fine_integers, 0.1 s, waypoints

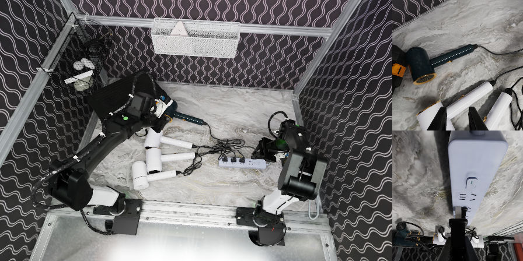R 258 -282 91, 2 52 -85, -100 -1 -3, 13. L 340 126 221, 56 -44 -71, -62 -78 -1, 27. Camera -163 -30 988, 51 2 -86, 7 -100 1
25781,-28229,9071,-19184,18850,5032,1257,33994,12560,22140,25421,-8938,10578,2674

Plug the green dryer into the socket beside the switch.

25511,-27815,8767,-19124,18951,5513,0,33939,12422,21231,25474,-9134,10211,2594
